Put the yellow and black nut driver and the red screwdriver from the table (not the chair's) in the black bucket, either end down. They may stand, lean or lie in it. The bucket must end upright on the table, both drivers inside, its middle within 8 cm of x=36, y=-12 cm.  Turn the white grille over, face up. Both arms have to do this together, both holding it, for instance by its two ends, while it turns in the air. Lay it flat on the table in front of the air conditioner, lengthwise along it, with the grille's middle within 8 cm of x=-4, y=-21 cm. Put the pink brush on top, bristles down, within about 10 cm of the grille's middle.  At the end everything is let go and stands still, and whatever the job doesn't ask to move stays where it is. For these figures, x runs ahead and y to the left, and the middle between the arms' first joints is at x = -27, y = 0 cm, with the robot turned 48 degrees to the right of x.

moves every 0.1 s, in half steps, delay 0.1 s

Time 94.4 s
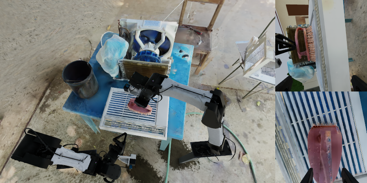C560 R504681340472595514545500589046 L482702296550526583485597479095

R613370465516528526500
R608386471516530526500
R573428485508524518500
R541464496504516511500
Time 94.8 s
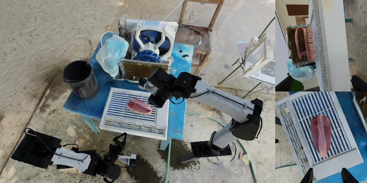C560 R519662333461588526554500584046 L482702296550526583485597479095

R517490505501510504500
R511502507500508500500
R507494508501506502500
R507492508501506502500
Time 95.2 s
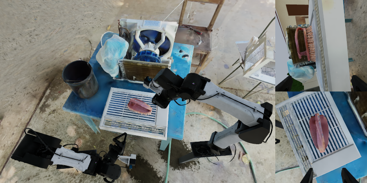C560 R521662333461588527556500583046 L482702296550526583485597479095

R506492506
R503492503
R503492501
R502492499
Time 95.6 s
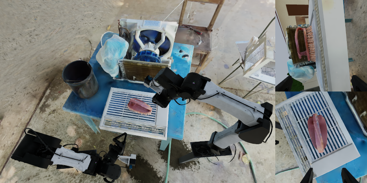C560 R521662334461588527558500581046 L482702296550526583485597479095

R502492499
R502492499
R500492500
R500492500
R500494500
R502496499
hold
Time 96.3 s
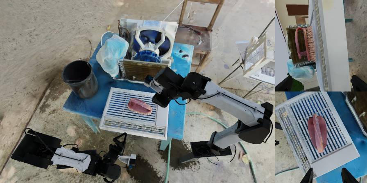C560 R521661334461588528558500581046 L482702296550526583485597479095

hold
hold
hold
hold
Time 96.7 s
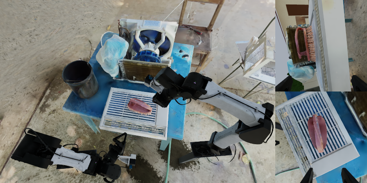C560 R521661334461588528558500581046 L482702296550526583485597479095

hold
hold
hold
hold
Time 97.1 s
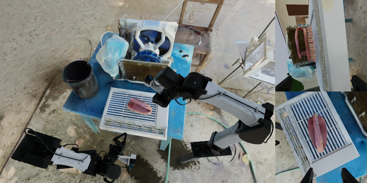C560 R521661334461588528558500581046 L482702296550526583485597479095

hold
hold
hold
hold
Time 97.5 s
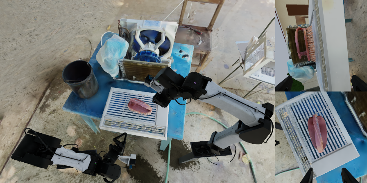C560 R521661334461588528558500581046 L482702296550526583485597479095

hold
hold
hold
hold
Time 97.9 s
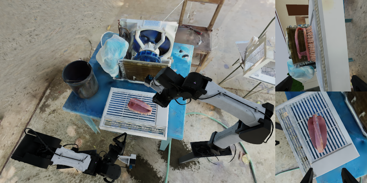C560 R521661334461588528558500581046 L482702296550526583485597479095

done
